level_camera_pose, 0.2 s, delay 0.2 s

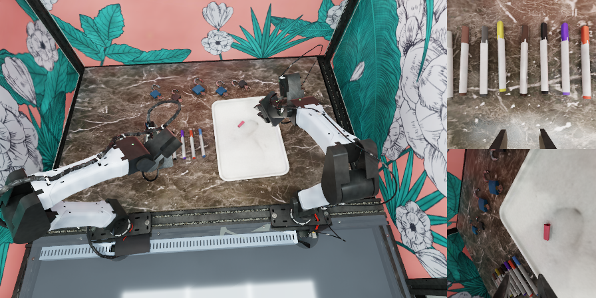R 112 748 551, -48 72 49, 50 69 -52, 25. L -232 781 381, -10 87 49, 98 1 19, 29. Camera 888, -2 88 47, 100 2 0
R528687388452572549550569448025 L442695345490587549598501519029

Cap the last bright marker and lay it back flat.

R528687388452572549550569448026 L442695345490587548598501518030
